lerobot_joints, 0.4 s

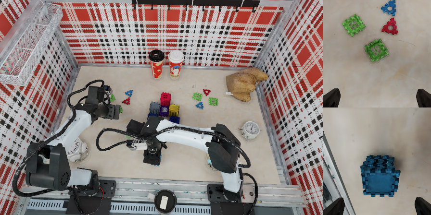R joints 67 112 91 -70 0 -17, 138 34 92, 0 -1 -100, 100 -10 0, 87. L joints -6 76 51 -31 0 0, 339 266 122, 55 -6 -83, -11 -99 0, 92. Camera -169 -8 942, 54 2 -84, 4 -100 0
{"right_j1.pos": 67.5, "right_j2.pos": 111.7, "right_j3.pos": 90.8, "right_j4.pos": -69.9, "right_j5.pos": 0.2, "right_j6.pos": -16.5, "right_grip.pos": 95, "left_j1.pos": -6.2, "left_j2.pos": 76.3, "left_j3.pos": 51.0, "left_j4.pos": -30.5, "left_j5.pos": -0.3, "left_j6.pos": 0.3, "left_grip.pos": 99}

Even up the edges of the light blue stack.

{"right_j1.pos": 67.4, "right_j2.pos": 113.6, "right_j3.pos": 83.3, "right_j4.pos": -60.3, "right_j5.pos": 0.2, "right_j6.pos": -16.5, "right_grip.pos": 95, "left_j1.pos": -6.2, "left_j2.pos": 76.3, "left_j3.pos": 51.0, "left_j4.pos": -30.5, "left_j5.pos": -0.3, "left_j6.pos": 0.3, "left_grip.pos": 99}
